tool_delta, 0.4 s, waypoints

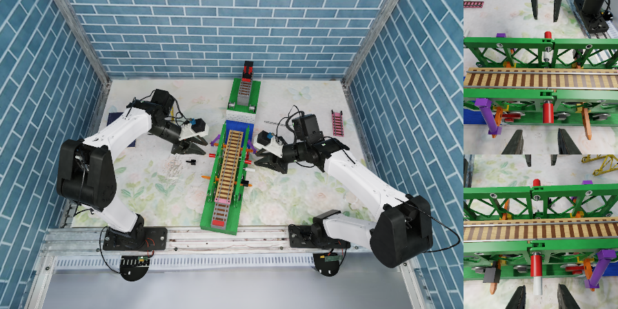R 106 717 390, -79 60 15, 20 2 98, 30. L -78 712 428, 81 58 -12, -15 0 -99, 33. Camera 890, 2 87 49, 100 -2 0

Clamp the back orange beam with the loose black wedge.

R549496457503500501501 L500496449524494480504
